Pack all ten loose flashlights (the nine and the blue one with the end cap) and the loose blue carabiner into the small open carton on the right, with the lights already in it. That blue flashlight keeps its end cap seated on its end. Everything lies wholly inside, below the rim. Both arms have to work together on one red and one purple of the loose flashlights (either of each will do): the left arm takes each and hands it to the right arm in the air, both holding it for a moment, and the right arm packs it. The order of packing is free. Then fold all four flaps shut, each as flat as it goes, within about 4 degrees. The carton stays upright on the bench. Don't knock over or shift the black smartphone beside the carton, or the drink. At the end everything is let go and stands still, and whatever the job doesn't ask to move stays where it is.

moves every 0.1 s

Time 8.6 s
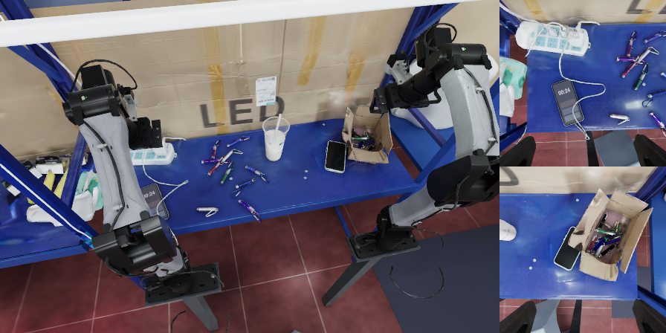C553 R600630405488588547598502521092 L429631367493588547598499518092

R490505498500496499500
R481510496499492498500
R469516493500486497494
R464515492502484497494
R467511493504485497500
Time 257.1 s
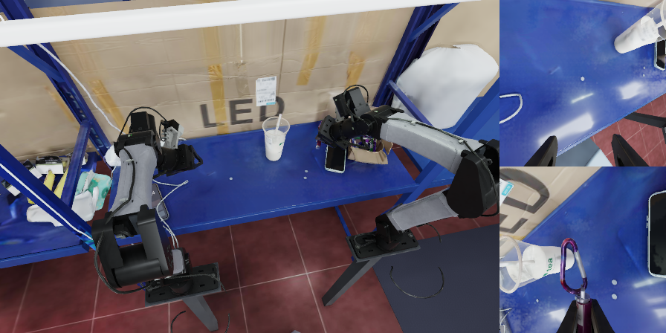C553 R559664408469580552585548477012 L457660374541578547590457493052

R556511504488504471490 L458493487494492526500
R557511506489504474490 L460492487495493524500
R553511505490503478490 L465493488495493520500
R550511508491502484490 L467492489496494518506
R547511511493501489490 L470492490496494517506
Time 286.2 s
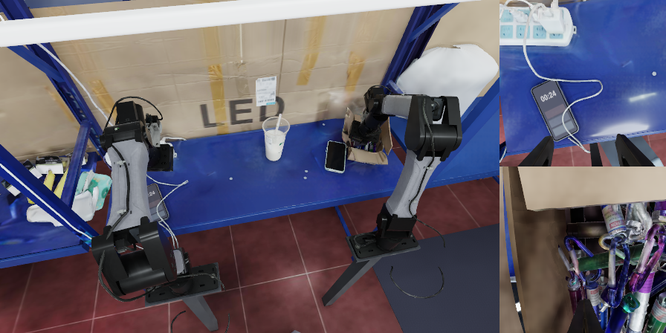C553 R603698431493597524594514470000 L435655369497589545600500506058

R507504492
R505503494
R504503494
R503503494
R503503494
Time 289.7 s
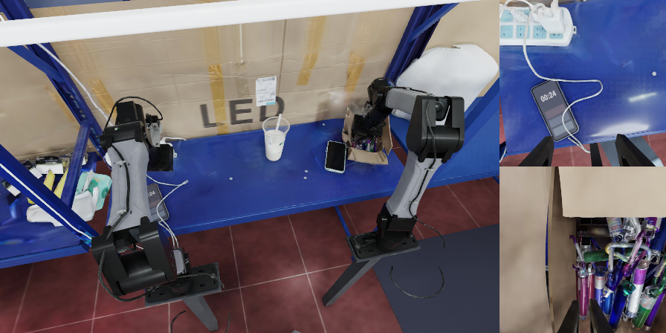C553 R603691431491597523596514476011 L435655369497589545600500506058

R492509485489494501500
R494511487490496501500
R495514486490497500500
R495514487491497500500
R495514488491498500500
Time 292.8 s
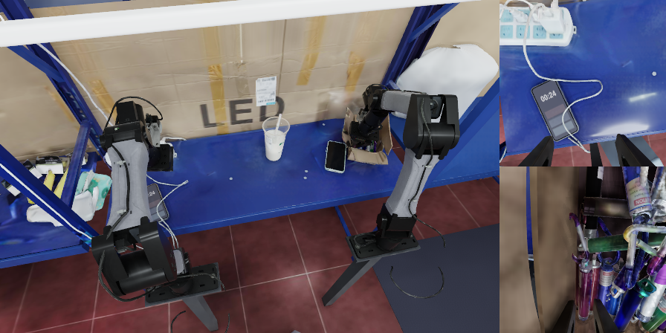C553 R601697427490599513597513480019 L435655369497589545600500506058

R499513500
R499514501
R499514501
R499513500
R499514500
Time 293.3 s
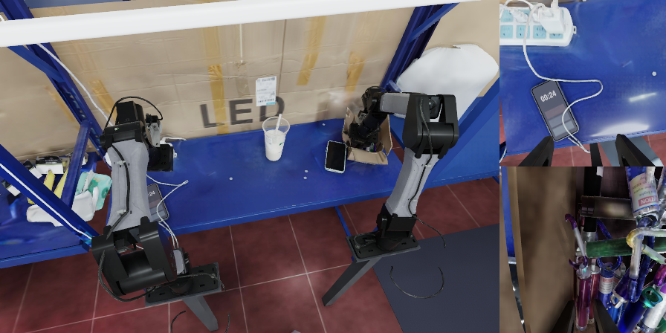C553 R601699427490599513597513479019 L435655369497589545600500506058

R499515500
R500500500
R500500500
hold
hold
R500499501501500500481
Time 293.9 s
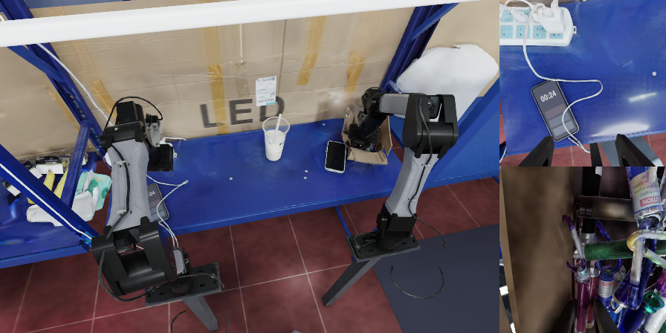C553 R601700427490599513597513480015 L435655369497589545600500506058

R500499501501500500481
R502500501500500499489
R501500501500500499489
R501500501500500499489
R503496501
R505493500500501498490
R506493500500502497490
R507494498499503495490
R508495497498503494490
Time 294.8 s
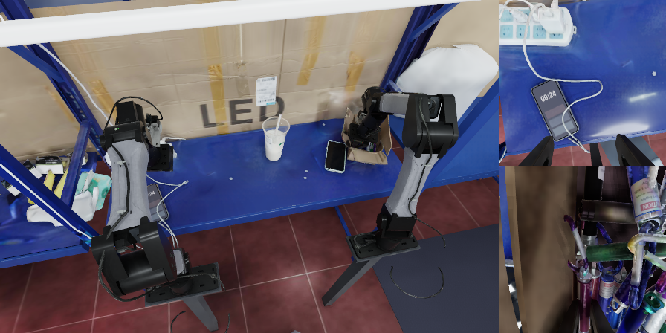C553 R601700428490599514597512480012 L435655369497589545600500506058

R509495497498504494490
R509498496498504494490
R507502496497505495490
R505501496497504496490
R503501496498504497490
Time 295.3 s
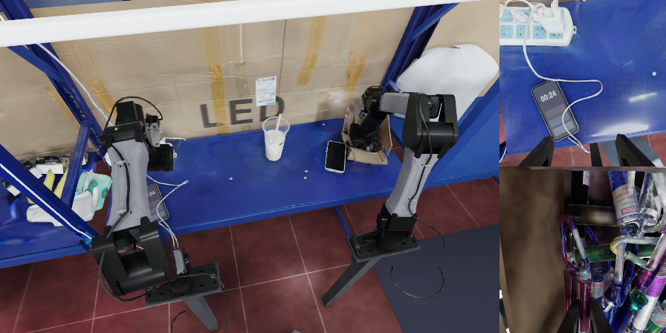C553 R603699428495599514597508479012 L435655369497589545600500506058

R502501496498504498490
R502501496498504498490
R501501496498503498490
R501501496498503498490
R501501496498503499490
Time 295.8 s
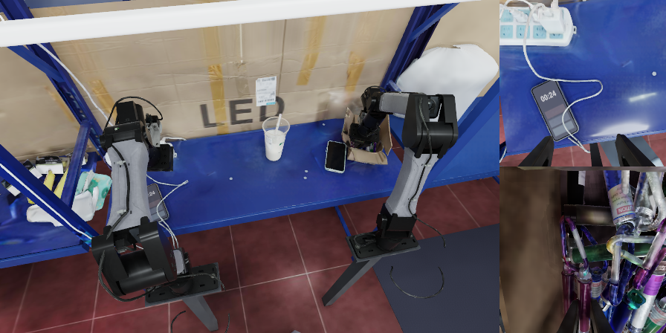C553 R603699428497599514597507477012 L435655369497589545600500506058

R501501496498502499490
R501501497
R500501498
hold
hold
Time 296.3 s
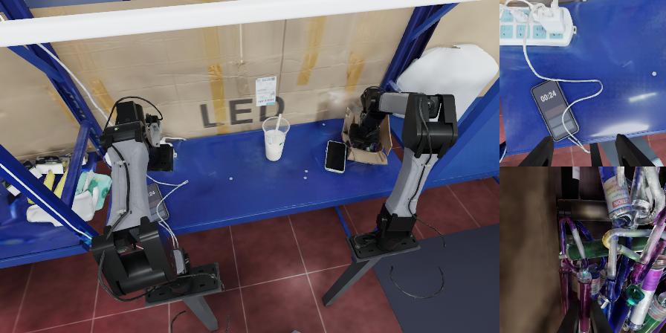C553 R604700427497599512597506475012 L435655369497589545600500506058

hold
hold
R500500500500500500514
R500500500500500500507
R500500500500500500505
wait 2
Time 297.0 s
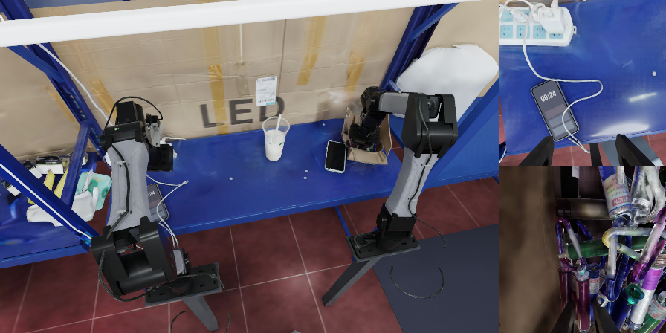C553 R604700427498599512597505475019 L435655369497589545600500506058

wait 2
R500492500
R500484501
R501464503
R501446505
R501439497504500498500
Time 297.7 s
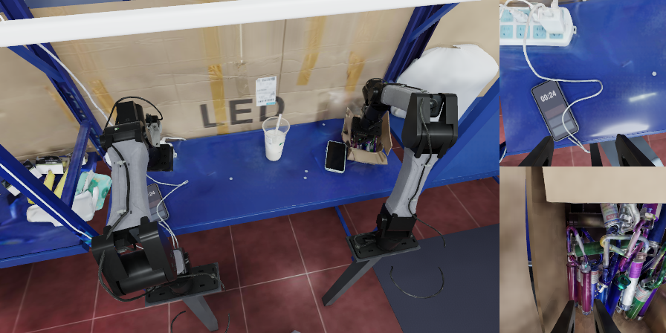C553 R604691430498599513597505475019 L435655369497589545600500506058

R500440485507500495500
R500458469511500491495
R499472464517500488495
R501489462521501486495
R503494474526502485500
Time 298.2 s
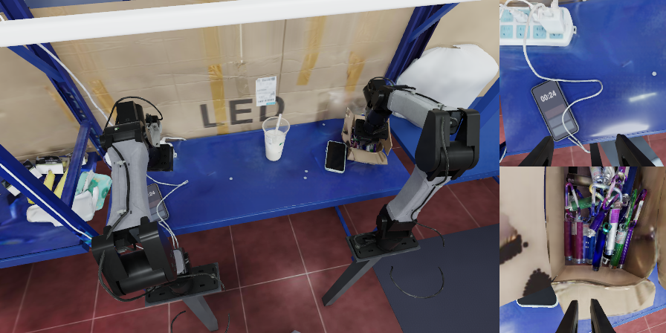C553 R602682414509597521598496479013 L435655369497589545600500506058

R504492486530503485500
R504489491533503485500
R504487492534504485500
R504486491534504485500
R505485490535505486495
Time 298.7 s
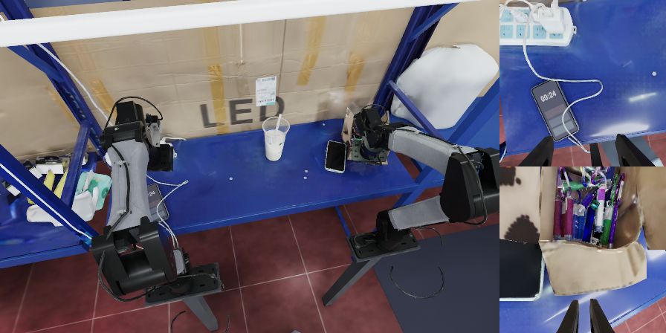C553 R601684401526584547596482480010 L435655369497589545600500506058

R505485489535505486495
R506485486535506487500
R506485485534507487500
R507498494529508491495
R509513502524508495495
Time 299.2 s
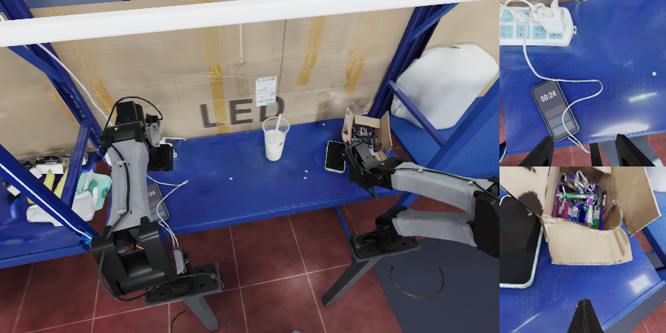C553 R601687392538562569592470476000 L435655369497589545600500506058

R510523510518508499500
R505522515516506502500
R500511518515505504500
R499502524515503506500
R500496527515503506500
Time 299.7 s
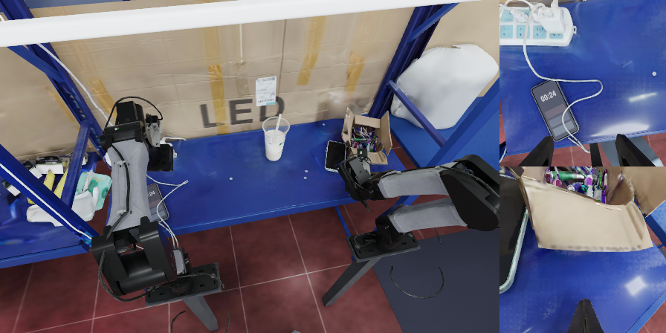C553 R603699393543557570590468470000 L435655369497589545600500506058

R502497526512502504500
R500499522510500504500
R498496518509499504500
R498494516508499504500
R499494516507499503500
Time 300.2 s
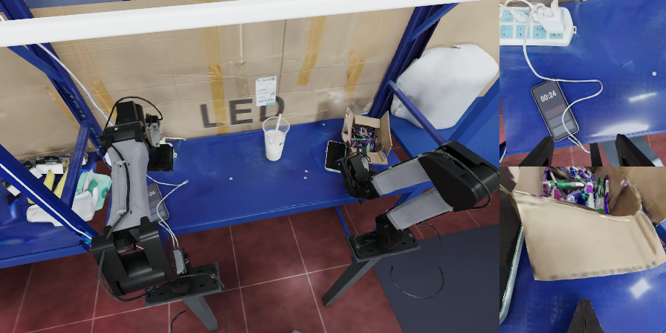C553 R604701398544555571590471468000 L435655369497589545600500506058

R500494516506499503500
R500494516506499503500
R499492518507499503500
R498491517507499503500
R497489515508499503500
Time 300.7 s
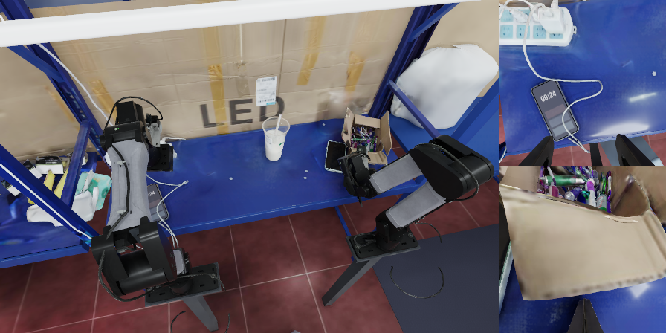C553 R605703400544555571590470468000 L435655369497589545600500506058

R496488513508499504500
R497488512507499503500
R497488511507499503500
R498488511507499503500
R498489510507500503500
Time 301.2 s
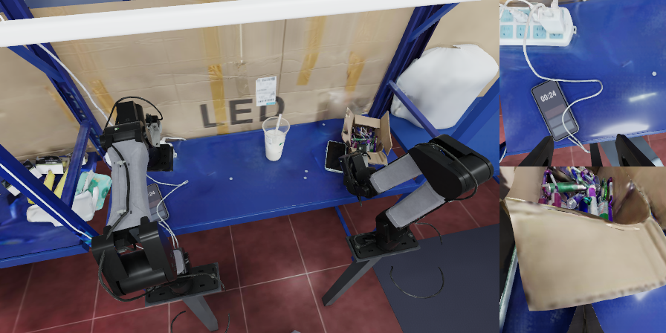C553 R604702402543554572590471468000 L435655369497589545600500506058

R498491508506500503500
R498493505504500502500
R499495503
R500497501
hold
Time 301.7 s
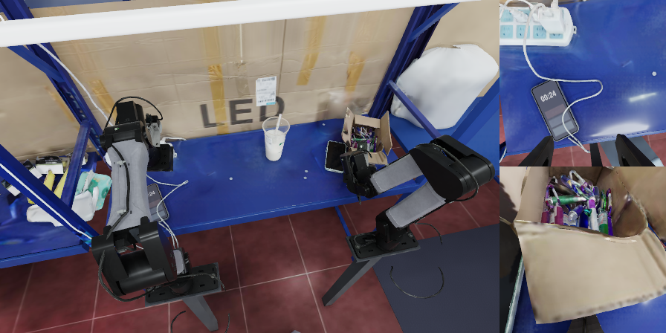C553 R604700403542552575591475467000 L435655369497589545600500506058

hold
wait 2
R500492499
R500483498
R500475498
R501474496497500498500
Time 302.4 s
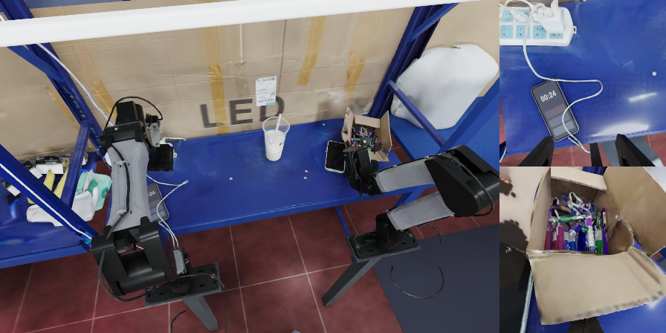C553 R603692405540548578592480465000 L435655369497589545600500506058

R503479502494500497500
R506485508491501497500
R508489515486501498500
R506489518484501499500
R505498521481500501500
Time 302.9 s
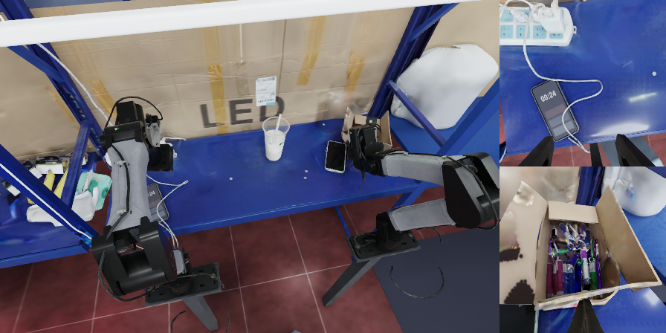C553 R605678414542551575591482462000 L435655369497589545600500506058

R504508520479499502500
R504521517478499503500
R501526513479499504500
R499526508482499504500
R499525504484499504500
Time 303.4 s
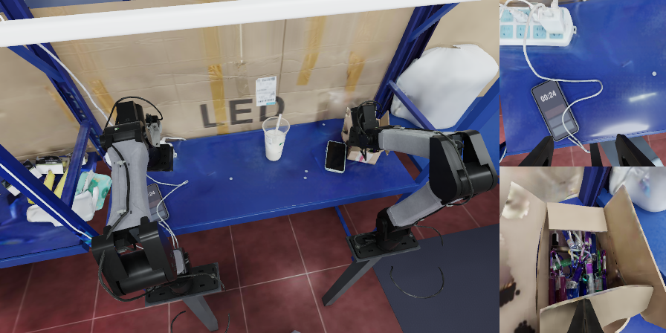C553 R606680424540564566591481464000 L435655369497589545600500506058

R499524502486500504500
R500523501487501504500
R499521498489501503500
R499520495491501502500
R499521493493501501500
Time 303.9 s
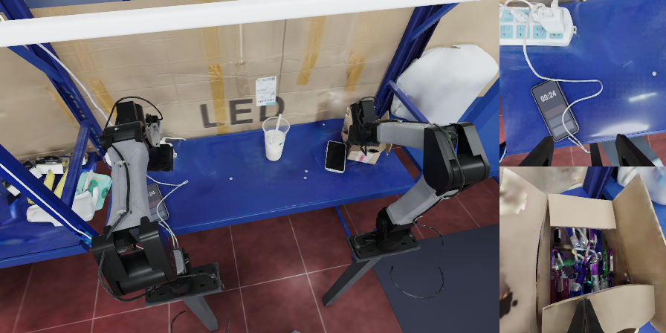C553 R606682426537569562592481466000 L435655369497589545600500506058

R499523492493501501500
R499525491493501501500
R499523492494501501500
R500522492494501501500
R500521492495501501500
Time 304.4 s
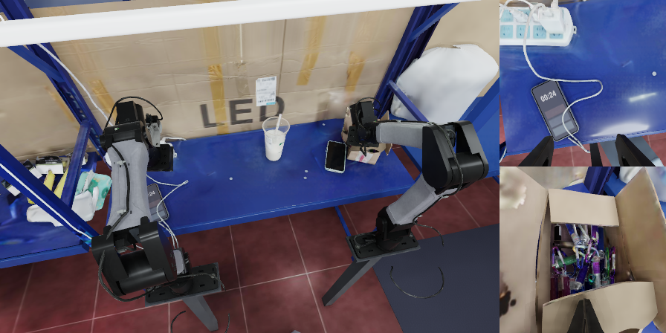C553 R606684426537570561592480466000 L435655369497589545600500506058

R500520492495502501500
R500520492495502501500
R500519492495502501500
R500517493495501501500
R500510495497501500500
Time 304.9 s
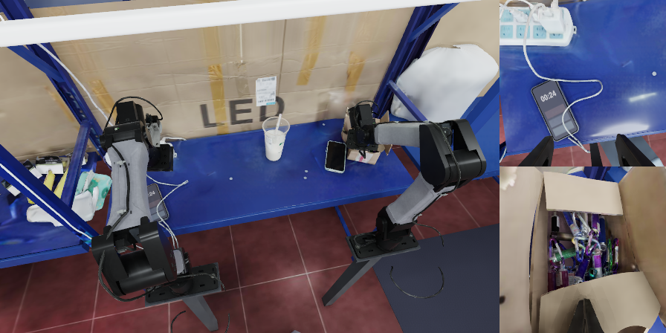C553 R606687424537572558592480466000 L435655369497589545600500506058

R499505497
R499505497
R500493497
R500482497
R499459498
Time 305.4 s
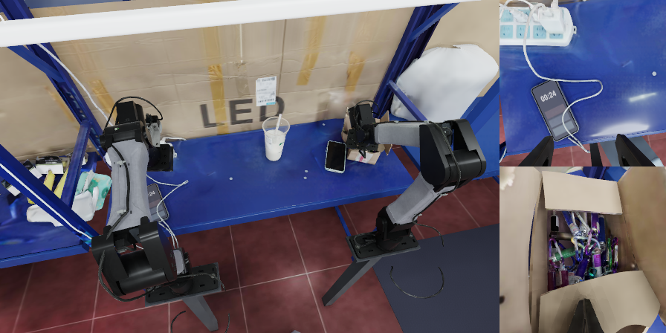C553 R606687424538573557592480465000 L435655369497589545600500506058

R497437499
R484438505500504503500
R472453506500508505500
R465476502496511505500
R464497500493513505500
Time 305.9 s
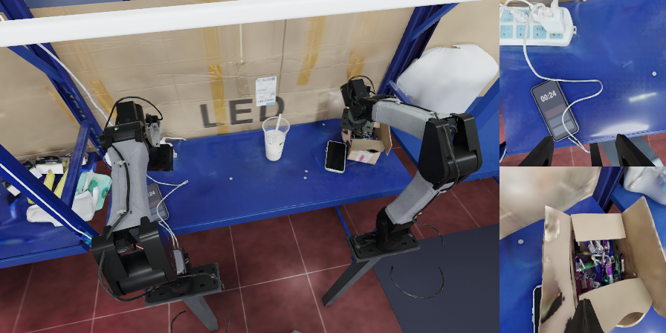C553 R596671430535575556591487461000 L435655369497589545600500506058

R468503500493516504500
R468501502495517504500
R480495500497514502500
R483500499498513501500
R487504497498512501500
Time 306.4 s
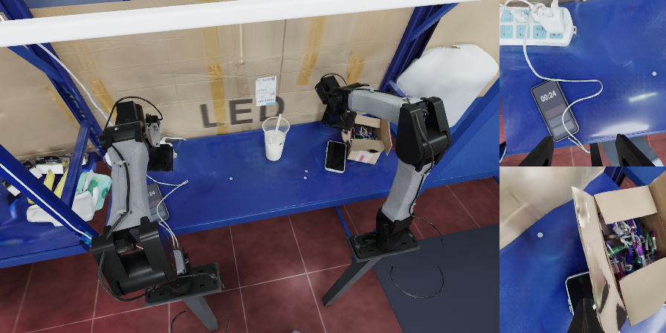C553 R583676434536581547585493448000 L435655369497589545600500506058

R486505499498510500500
R492508497499507499500
R500507496499504498500
R504505496500502497500
R505508495499501496500
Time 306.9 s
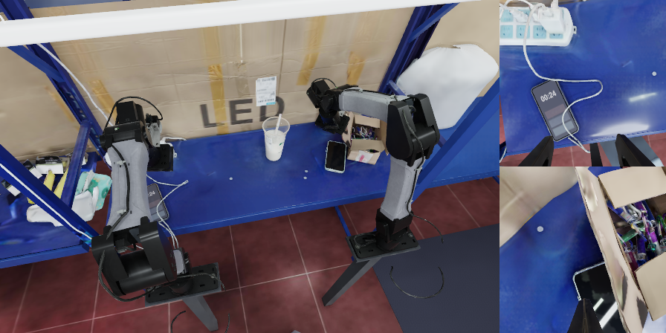C553 R580681434537583542581493442000 L435655369497589545600500506058

R504506496499500496500
R503505499501500497500
R503504500501500497500
R503505500501500497500
R503504501501500497500
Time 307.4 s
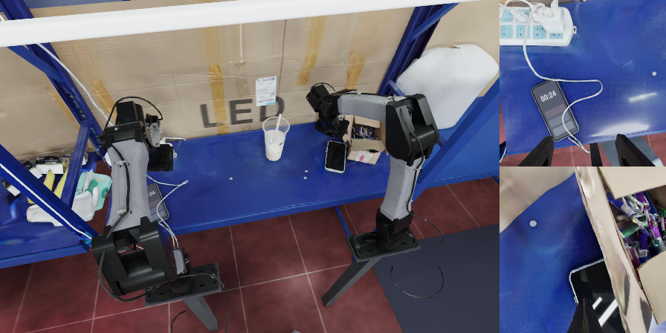C553 R581685433537583542581493442000 L435655369497589545600500506058

R503505501501500497500
R503503500501500497500
R503500500501500497500
R503498500501500497500
R503497501501500497500
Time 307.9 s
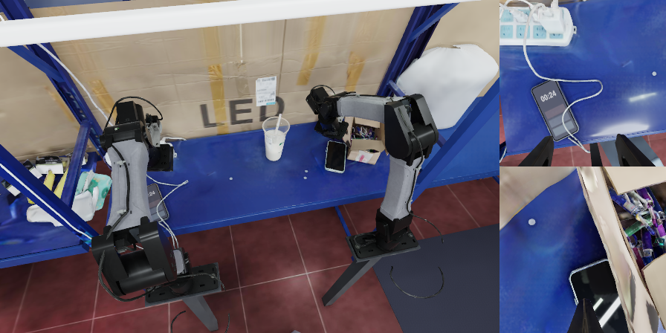C553 R580686433537583542581493442000 L435655369497589545600500506058

R503497500500500496500
R503497500500500496500
R503497500500500497500
R502497499
R501497499
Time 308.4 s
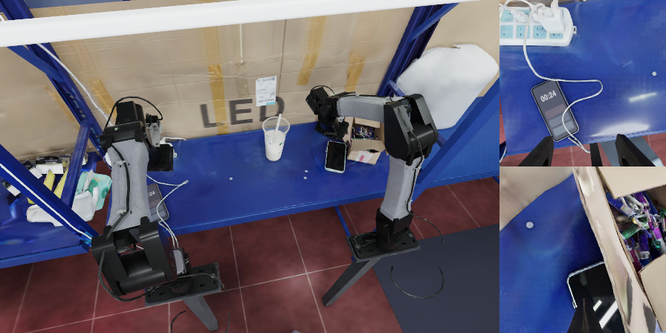C553 R581686433539582542581492441000 L435655369497589545600500506058

R500498499
R500498500
R499498500
R499498500
R499498500
R499498500
R499498500
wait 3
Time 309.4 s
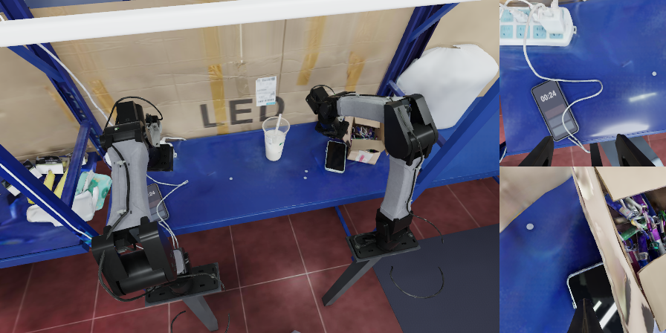C553 R582686433540581543580492441000 L435655369497589545600500506058

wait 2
R508497497
R517495494
R526489491
R533483488500499501500
R537480489501497504500
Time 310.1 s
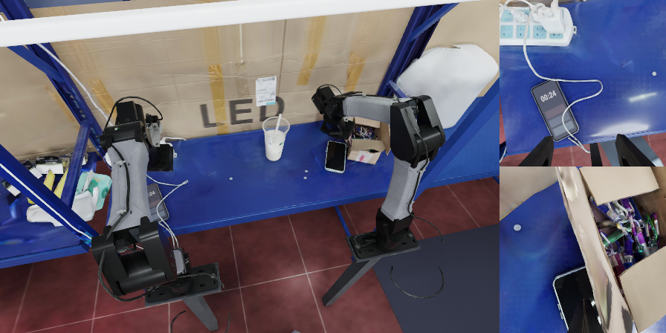C553 R588683431541581541581489442000 L435655369497589545600500506058

R538482488499495506500
R534493488497493509500
R528499491496491511500
R522506492496489512500
R516508495497488512500
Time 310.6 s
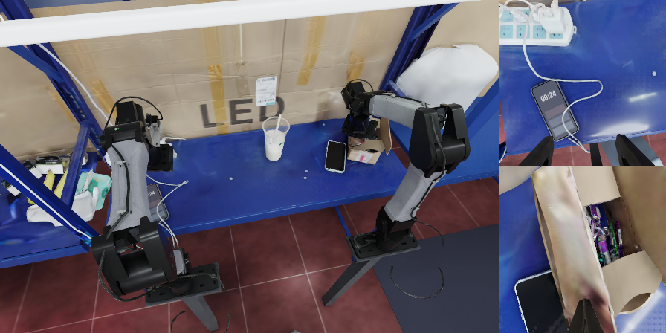C553 R602682425533587536584490447000 L435655369497589545600500506058

R508506498500490510500
R503506500502491509500
R501505502503492509500
R502504502503493509500
R502501504504495508500
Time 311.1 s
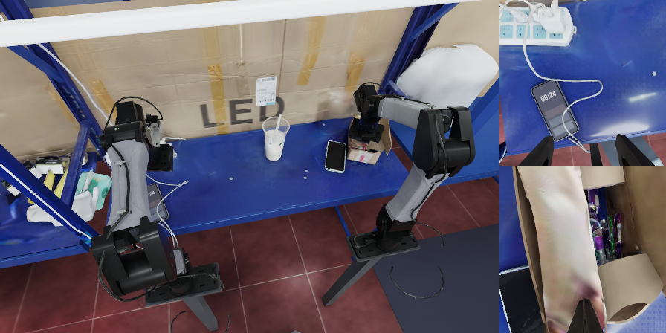C553 R605686423524591533588493454000 L435655369497589545600500506058

R499501504505496506500
R497503504506498505500
R497506503506499505500
R497509502505499505500
R497509502504499505500
